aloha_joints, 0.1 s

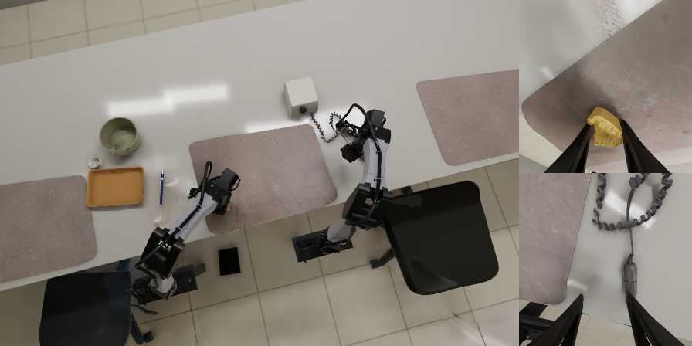R joints -31 106 85 -65 -3 -53, 315 -489 96, 10 2 -99, 37 -93 2, 56. L joints -47 116 82 -57 1 -106, 250 41 24, -2 0 -100, 86 -51 -2, 38. Camera 74 -56 1243, 21 -6 -98, -25 -97 1
[-0.819, 2.024, 1.430, -0.999, 0.015, -1.842, 0.41, -0.546, 1.854, 1.486, -1.130, -0.054, -0.920, 0.61]

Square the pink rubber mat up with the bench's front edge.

[-0.827, 2.032, 1.421, -0.986, 0.013, -1.830, 0.33, -0.697, 2.023, 1.659, -1.216, -0.002, -1.229, 0.61]
